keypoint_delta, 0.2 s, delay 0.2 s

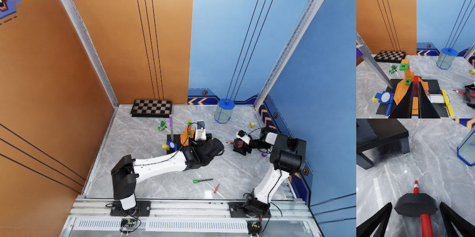R 383 867 497, -66 66 36, 47 -1 88, 92. L 92 623 433, -2 26 97, 100 0 2, 9. Camera 897, -1 77 64, 100 1 0

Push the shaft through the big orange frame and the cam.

R500500500519501535481502464 L500500500491500500509500500
